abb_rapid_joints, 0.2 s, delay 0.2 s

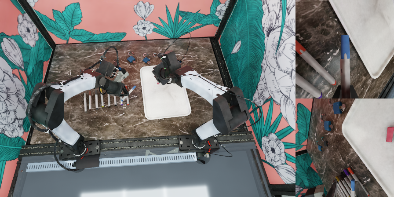R joints 29 82 56 -19 -7 82, 346 -102 150, 56 43 -70, -55 -43 -71, 25. L joints -32 94 58 -32 32 -9, 269 59 80, 2 -61 -80, -43 -73 54, 11. Camera -193 -45 888, 47 -1 -88, -6 -100 -2
T_ROB_R: MoveAbsJ [28.6,82.2,55.8,-18.9,-6.9,82.2], vmax, fine, tool0;
T_ROB_R: g_MoveTo 25.1;
T_ROB_L: MoveAbsJ [-31.9,93.7,57.8,-32.1,31.7,-9.4], vmax, fine, tool0;
T_ROB_L: g_MoveTo 11.0;

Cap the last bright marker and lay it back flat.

T_ROB_R: MoveAbsJ [16.1,79.1,53.3,-23.6,-17.3,70.4], vmax, fine, tool0;
T_ROB_R: g_MoveTo 26.1;
T_ROB_L: MoveAbsJ [-38.9,92.8,57.8,-28.6,15.8,-22.9], vmax, fine, tool0;
T_ROB_L: g_MoveTo 0.0;
